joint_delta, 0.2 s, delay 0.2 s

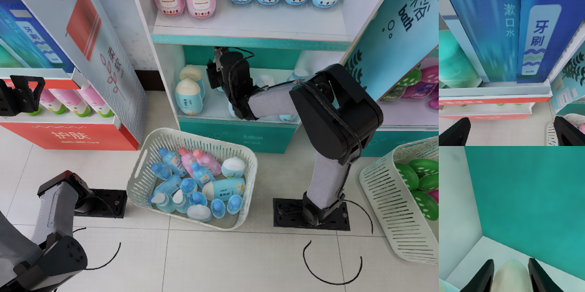R joints 39 109 54 38 17 -1, 435 -30 331, 89 34 -30, 38 -92 9, 40. L joints 39 38 66 -66 32 23, 187 363 516, 85 1 -53, 1 -100 -1, 92. Camera -99 -64 905, 39 2 -92, 5 -100 0

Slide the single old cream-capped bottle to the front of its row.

R552485504575661489460
